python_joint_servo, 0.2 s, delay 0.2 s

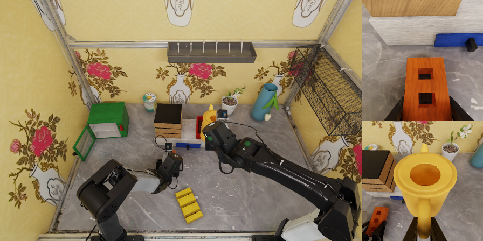R joints 49 86 76 -36 36 35, 337 -73 256, 82 3 -58, 0 -100 -6, 15. L joints -40 99 37 15 -27 -25, 340 119 34, 75 -4 -65, -7 -100 -2, 48. Camera -130 61 894, 65 0 -76, 0 -100 0
right.servo_j([0.847, 1.494, 1.329, -0.632, 0.627, 0.619])
right.gripper.move(0.015)
left.servo_j([-0.705, 1.721, 0.641, 0.259, -0.471, -0.428])
left.gripper.move(0.048)

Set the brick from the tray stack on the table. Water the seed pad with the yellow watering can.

right.servo_j([0.714, 1.753, 1.809, -1.170, 0.334, 0.632])
right.gripper.move(0.000)
left.servo_j([-0.709, 1.812, 0.622, 0.372, -0.471, -0.429])
left.gripper.move(0.039)
